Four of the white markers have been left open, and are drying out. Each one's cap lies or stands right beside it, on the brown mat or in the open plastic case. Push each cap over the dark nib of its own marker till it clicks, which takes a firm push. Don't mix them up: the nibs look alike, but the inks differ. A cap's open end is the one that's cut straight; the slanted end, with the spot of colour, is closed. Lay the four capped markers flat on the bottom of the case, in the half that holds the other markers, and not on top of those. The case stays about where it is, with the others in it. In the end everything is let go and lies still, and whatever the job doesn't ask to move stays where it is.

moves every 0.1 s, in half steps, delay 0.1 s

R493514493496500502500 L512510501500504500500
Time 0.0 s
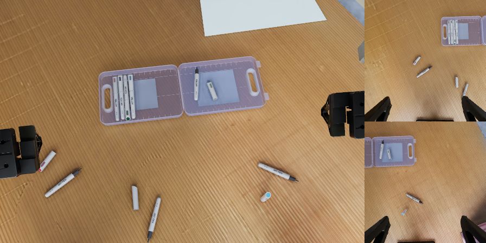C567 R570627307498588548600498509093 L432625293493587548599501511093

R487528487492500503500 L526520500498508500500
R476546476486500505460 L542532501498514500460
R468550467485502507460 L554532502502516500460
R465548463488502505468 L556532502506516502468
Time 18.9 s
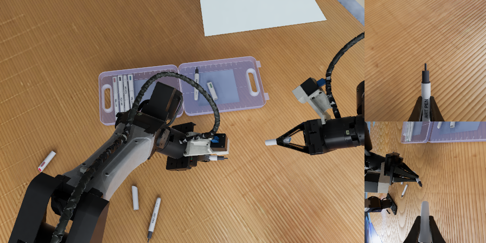C567 R549666307421560510560573534012 L513688306568573497490505401011

R454498496501500538490 L467464515524498482490
R454502492497500538490 L463466513522496482490
R463504491493500532490 L471464516521496486490
R464506493492498525490 L485460517526492482490
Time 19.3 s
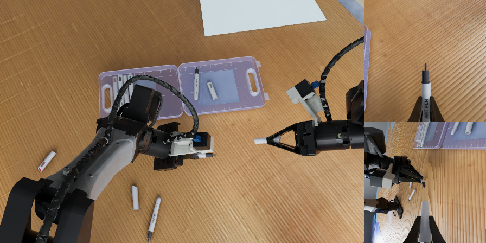C567 R545667308413549511549579537012 L507688307573569502494509401011

R463504491492500521490 L497456512528490478490
R463506489491500517490 L507454511526490482490
R467506487489500515490 L515452517521492486490
R473502490489500513490 L517454519519494489490
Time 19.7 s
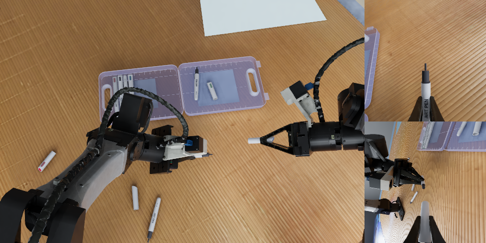C567 R541668309411545511545580538012 L506687307577564508498515401011

R475500490491502513490 L515460513515496491490
R475500486489502513490 L516462505513498493490
R477500484489500513490 L514464503512498495490
R479494484489500513490 L512466503512498495490
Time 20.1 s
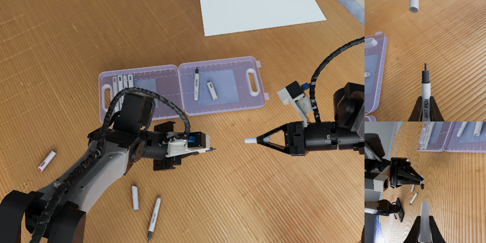C567 R540669309411544511545581538012 L508685309578562511501517401011

R481492484489500513490 L508468505512498497490
R481494484489500513490 L504470504512498497490
R481494482489500511490 L502472504512498497490
R481494482489500511490 L500472506512498497490
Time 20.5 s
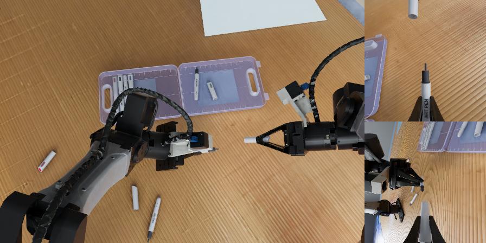C567 R540669310411544512545581538012 L509684309578561511501516401011

R481494482489500511490 L500472506514498497490
R481494482489500511490 L500472504514498497490
R481494482489500511490 L500472504512498497490
R481494480489500511490 L500472504512498499490
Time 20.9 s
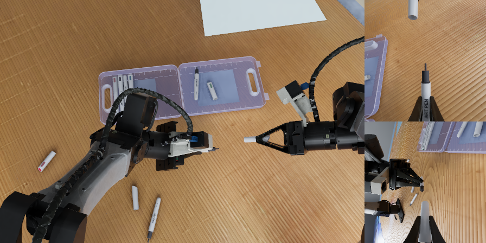C567 R540670310411544512545581538012 L510684309578561511501517401011

R481494480489498511490 L500472504512500499490
R481494480491498511490 L500472504512500499490
R481494480491498511490 L500472504512500499490
R481492480491498511490 L500472506512498499490
R481494480491498511490 L500472506512500497490
R483494481491498511490 L500476506512500499490
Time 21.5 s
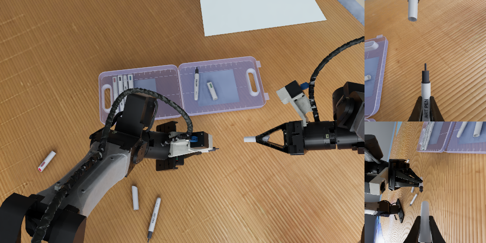C567 R540670310411544512545581538012 L510683309579561512501517402011

R481494480491498511490 L500482504510500499490
R481494480491498511490 L500484504510500499490
R481494480489498511490 L500484504510498499490
R483494481491498511490 L500484504510498499490
R481494480491498511490 L500484504510500499490
R483494481489498511490 L500484504508498499490
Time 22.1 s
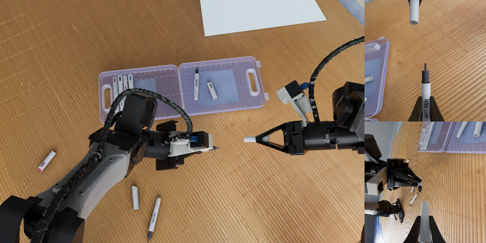C567 R540670310411544512545581538012 L510683309579560512501518402011

R483494481489498511490 L500486504508500499490
R481492480489498511490 L500484504508498499490
R483494481489500511490 L500484504508498499490
R483494481489500511490 L500484504508498499490
R483494481489500511490 L500484504508500499490
R484494477489498511490 L504488502508500499490
R482496474489498511490 L510492499508500499490
R484496473491498511490 L514498497506498500490
